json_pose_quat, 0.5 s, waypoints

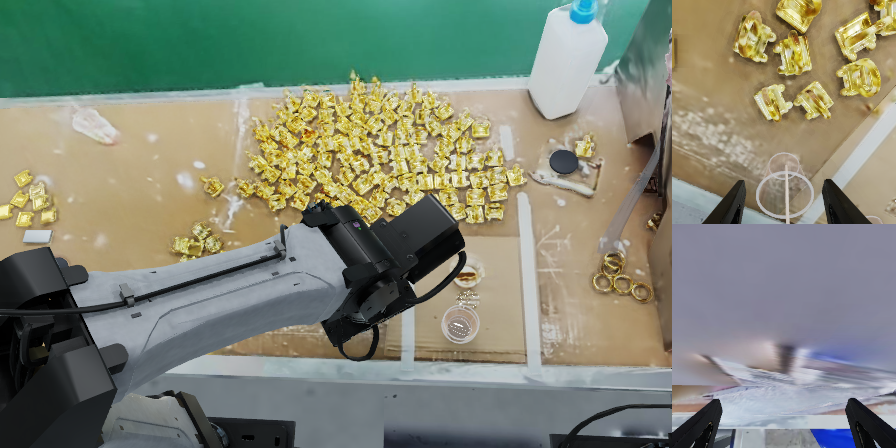R 111 -535 233, 84 -3 -54, 0 -100 5, 95. L 176 67 36, 15 8 -99, 50 -87 1, 57. Camera 1 3 696, 39 14 -91, 5 -99 -13
{"right": {"position": [0.111, -0.535, 0.233], "rotation": [0.022, 0.878, 0.013, 0.478], "gripper": 0.095}, "left": {"position": [0.176, 0.067, 0.036], "rotation": [0.018, -0.963, -0.255, -0.082], "gripper": 0.057}}

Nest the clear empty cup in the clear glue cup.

{"left": {"position": [0.177, 0.067, 0.035], "gripper": 0.047}}
